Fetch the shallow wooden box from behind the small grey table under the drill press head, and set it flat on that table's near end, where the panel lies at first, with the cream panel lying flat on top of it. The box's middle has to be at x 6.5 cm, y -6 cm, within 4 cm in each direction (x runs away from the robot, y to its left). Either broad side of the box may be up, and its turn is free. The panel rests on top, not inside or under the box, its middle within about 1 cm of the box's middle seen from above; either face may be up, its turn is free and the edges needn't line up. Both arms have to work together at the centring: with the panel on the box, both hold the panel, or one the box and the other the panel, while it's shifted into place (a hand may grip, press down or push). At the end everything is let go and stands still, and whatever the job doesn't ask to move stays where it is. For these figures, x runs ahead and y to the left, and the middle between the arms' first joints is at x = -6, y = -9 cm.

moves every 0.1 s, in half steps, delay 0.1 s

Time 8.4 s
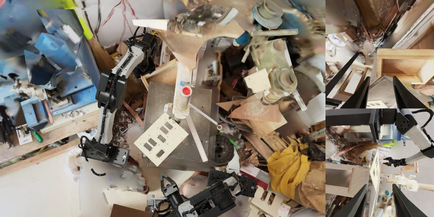C574 R499845275451513586494401511051 L477849390503600493588501547049

R500484498512500501500
R500484496512498501500
R500484496512498499500
R492500506514504501500 L500520496
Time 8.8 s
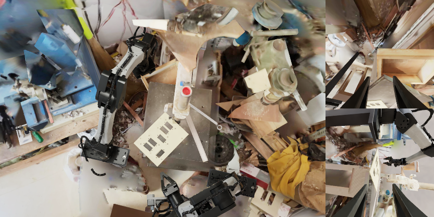C574 R499845275452513587494401511051 L477849390503600493588501547049

R487516517516510503500 L500540492500502500500
R480530529516516503500 L499558490
R476530535514518507500 L504564498
R480512529513514511500 L509546510508504498500
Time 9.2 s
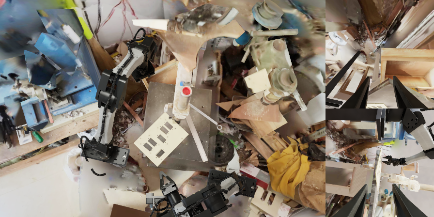C574 R498851277456511589490401508051 L476855387501599489588504547049

R482500527511512513500 L511536515510504495500
R482492527511512511500 L513530517510504495500
R483488523512510507500 L511522515510504495500
R485488523512512505500 L509524511508504498500
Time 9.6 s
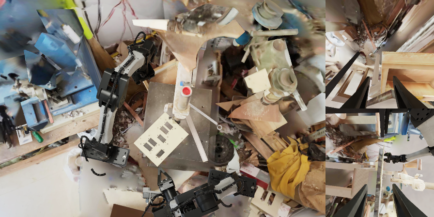C574 R496854282462510592494401508051 L476861387502600490588503547049

R487488523512510503500 L509520510506504498500
R489488525512512503500 L509520510506504498500
R491486519512510501500 L509516510506504498500
R493488516512508501500 L508516508506504498500
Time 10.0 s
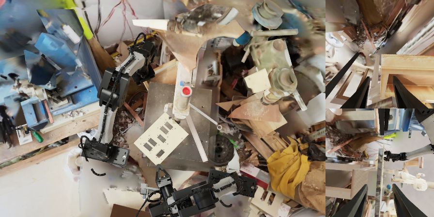C574 R495854285466509594495400508051 L476864387502600490588503547049

R493488516512508501500 L508516508506502498500
R495488522512510499500 L506518508506502498500
R495488524512510499500 L506520508506504498500
R497488518512508499500 L506514508506504498500
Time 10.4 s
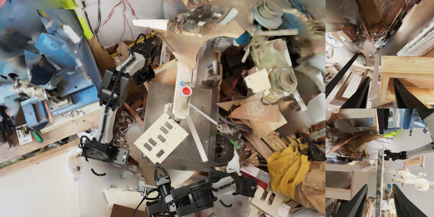C574 R494854287469509595497400509051 L476865387502600491588503546049

R499488512514506497500 L507510510506504498500
R500488506514504497500 L507506510506502498500
R498488506514504497500 L507506510506502498500
R500488506512504497500 L506506508
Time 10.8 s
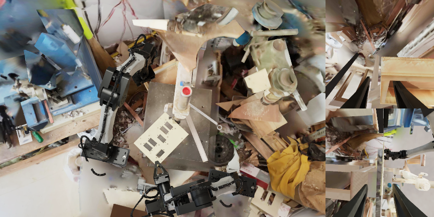C574 R493855288470509595498400509051 L476866387502600491588502547049

R502488506512504497460 L506506508504504498460
R504488506512504495460 L506506506504504498460
R504488508514502495469 L506506506504504498472
R504488508514502495489 L504504506504502500487
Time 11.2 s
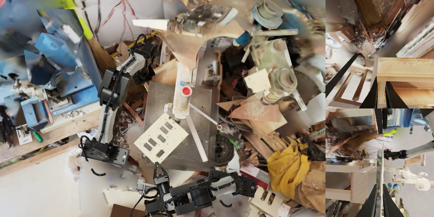C574 R493854288470508595499400508004 L476866387503600492588501547014

R504492508512502495500 L502504506504502500487
R504500506506502494500 L502504506504504500487
R504500506506502496500 L502506506
R504500506506502498498 L502506506
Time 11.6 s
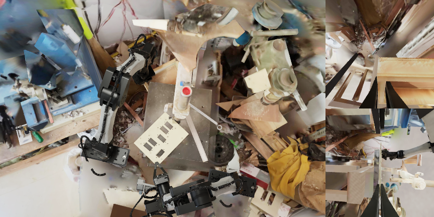C574 R493853288471506595497400505003 L476866387503600492588501547014

R504502506 L502504506
R504502506 L502504506
R504502506 L502506506
R504502506 L502504506
R504502506 L502504506
R504502506 L502504506
R504504506 L502504506
R504504506 L502504506
R504502506 L502504506
